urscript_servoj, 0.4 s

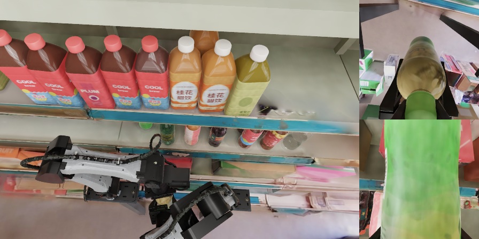R joints 125 114 58 -68 47 -52, -17 12 364, 82 10 -56, -17 98 -7, 63. L joints -89 75 56 -69 6 -103, -14 17 442, -10 -5 -99, 23 -97 2, 28. Camera -146 -45 1236, 49 2 -87, 6 -100 1
servoj([2.1753, 1.9919, 1.0127, -1.1895, 0.8238, -0.9119]) # right
rq_move(82) # right
servoj([-1.5496, 1.3010, 0.9832, -1.2051, 0.1046, -1.7894]) # left
rq_move(178) # left

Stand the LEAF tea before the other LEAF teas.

servoj([2.1680, 1.9882, 1.0158, -1.1861, 0.8216, -0.9142]) # right
rq_move(195) # right
servoj([-1.5503, 1.3010, 0.9830, -1.2035, 0.1042, -1.7827]) # left
rq_move(255) # left
